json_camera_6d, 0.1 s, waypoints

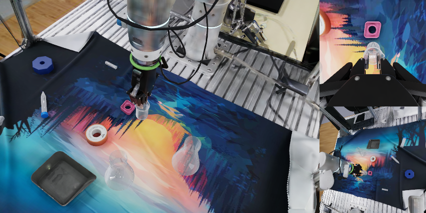R -58 -15 889, -9 60 79, 50 -66 56, 19. Camera 782, 9 -60 -79
{"arm": {"position": [-0.058, -0.015, 0.889], "rotation": [-0.864, -0.443, 0.240, 0.496, -0.663, 0.561], "gripper": 0.019}}

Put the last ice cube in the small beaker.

{"arm": {"position": [-0.058, -0.014, 0.892], "rotation": [-0.864, -0.442, 0.239, 0.495, -0.665, 0.559], "gripper": 0.030}}
